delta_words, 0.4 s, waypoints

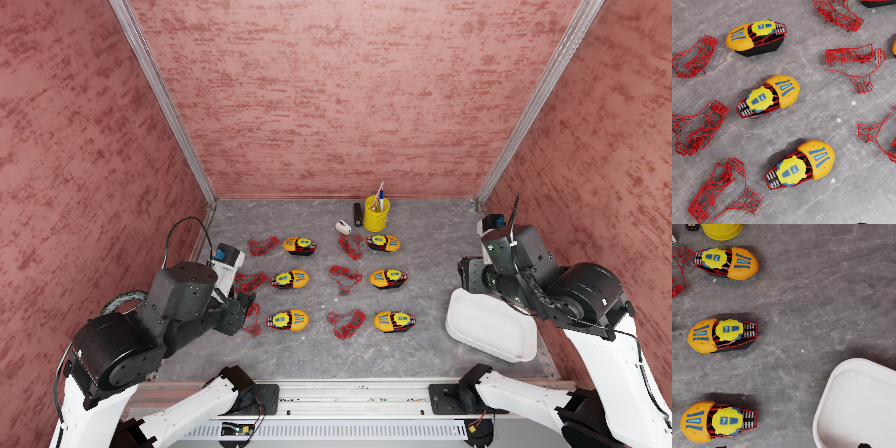R 301 527 311, 0 75 66, 100 0 0, 52. L -188 528 249, 24 70 67, 94 0 -34, 51. Camera 888, 1 77 63, 100 -1 0

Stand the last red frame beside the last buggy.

done
